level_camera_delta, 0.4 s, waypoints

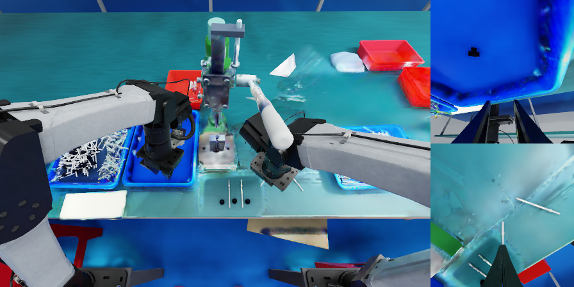R 151 535 213, 11 98 16, 74 3 -67, 2. L -148 523 216, -10 97 -24, 93 1 -37, 38. Camera 580, 0 86 51, 100 0 0

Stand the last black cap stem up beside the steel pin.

R389486466503441500498 L489511569498504500504
